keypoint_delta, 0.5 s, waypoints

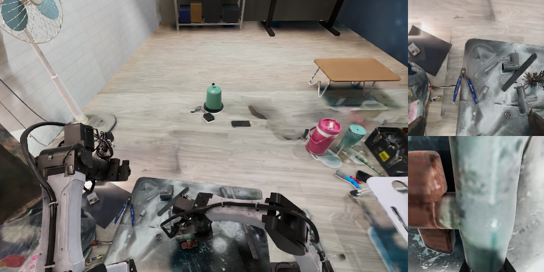R -7 828 242, 0 100 -1, -15 1 99, 23. L -300 553 347, 2 89 45, 100 -3 0, 92. Camera 848, 0 73 68, 100 0 0

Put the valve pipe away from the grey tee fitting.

R509471484497499524500499477 L500500500
